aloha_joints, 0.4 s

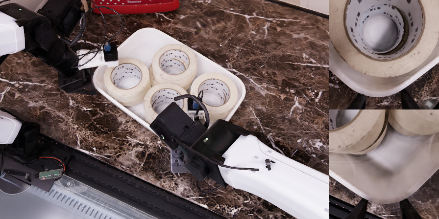R joints 75 79 48 -46 14 43, 131 -69 73, 30 13 -95, 42 -91 1, 45. L joints -7 67 40 -51 15 47, 205 238 73, 17 -28 -95, -82 -57 2, 46. Camera -86 -96 717, 41 18 -89, 40 -92 0
[-0.123, 1.164, 0.700, -0.898, 0.259, 0.828, 0.51, 1.312, 1.377, 0.842, -0.795, 0.242, 0.746, 0.50]

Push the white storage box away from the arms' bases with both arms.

[-0.236, 1.302, 0.770, -0.777, 0.208, 0.642, 0.50, 1.054, 1.346, 0.788, -0.709, 0.154, 0.422, 0.50]
